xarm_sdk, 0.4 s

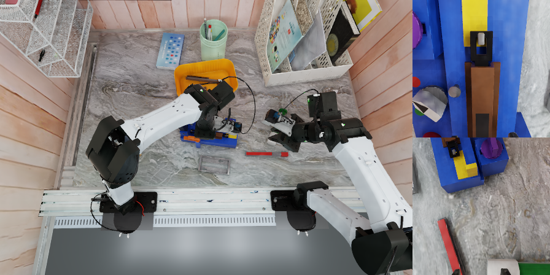R 206 -197 126, 23 52 -82, 92 -40 1, 29. L 237 17 73, -1 -9 -100, -99 15 0, 35. Camera -18 20 808, 30 1 -95, -1 -100 -1
right.set_servo_cartesian([206.1, -197.0, 126.5, 179.5, -34.8, 66.9])
right.set_gripper_position(268)
left.set_servo_cartesian([236.7, 16.6, 73.0, -179.7, -5.0, -98.8])
left.set_gripper_position(325)

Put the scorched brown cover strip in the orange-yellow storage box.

right.set_servo_cartesian([206.1, -196.8, 126.6, 179.5, -34.8, 66.9])
right.set_gripper_position(269)
left.set_servo_cartesian([238.1, 15.5, 59.9, -179.7, -5.0, -98.6])
left.set_gripper_position(320)
